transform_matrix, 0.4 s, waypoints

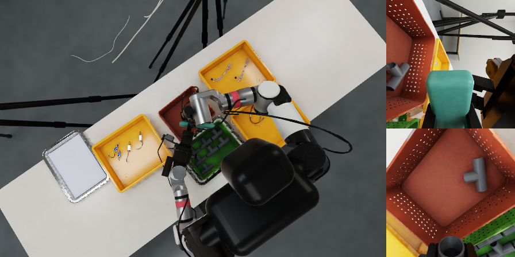R 394 -21 178, 10 8 -99, -64 -76 -13, 22. L 362 20 174, 75 -63 -17, 12 -12 98, 28. Camera 244 81 1271, 9 -6 -99, -58 -81 0
right matrix: 0.762 -0.639 0.102 0.394 -0.647 -0.758 0.083 -0.021 0.024 -0.129 -0.991 0.178; gripper: 0.022
left matrix: 0.645 0.124 0.754 0.362 0.764 -0.121 -0.634 0.020 0.013 0.985 -0.173 0.174; gripper: 0.028

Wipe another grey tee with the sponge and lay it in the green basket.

right gripper: 0.000
left matrix: 0.650 0.127 0.749 0.345 0.760 -0.115 -0.640 -0.001 0.005 0.985 -0.172 0.176; gripper: 0.000
